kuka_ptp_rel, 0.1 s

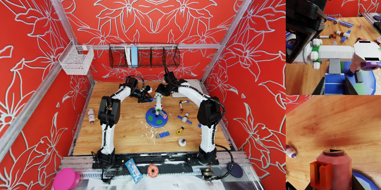R joints 24 118 103 -42 -13 39, 467 -57 155, 42 42 -80, -10 -86 -50, 48. L joints -18 121 96 -43 62 64, 394 18 159, -10 -90 -43, -99 10 1, 31. Camera -148 96 863, 64 -2 -77, -3 -100 1

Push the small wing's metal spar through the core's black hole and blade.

R: PTP_REL {A1 0.04, A2 -0.09, A3 -0.11, A4 0.44, A5 -0.34, A6 0.03}
R: GRIP(58.6)
L: GRIP(0.0)
